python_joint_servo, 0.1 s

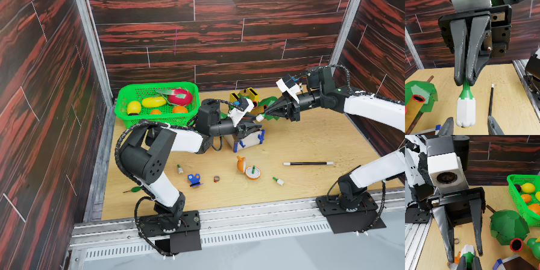R joints 25 66 52 -17 -59 -27, 214 -47 278, 3 96 -27, 100 -4 0, 6. L joints -40 72 31 37 41 11, 209 -11 238, 15 -99 -6, -98 -14 -14, 36. Camera -462 256 835, 72 -9 -68, -12 -99 0
right.servo_j([0.442, 1.152, 0.915, -0.295, -1.032, -0.472])
right.gripper.move(0.006)
left.servo_j([-0.701, 1.263, 0.542, 0.647, 0.722, 0.190])
left.gripper.move(0.036)

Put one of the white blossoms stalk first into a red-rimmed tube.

right.gripper.move(0.000)
left.servo_j([-0.706, 1.263, 0.566, 0.659, 0.700, 0.202])
left.gripper.move(0.035)
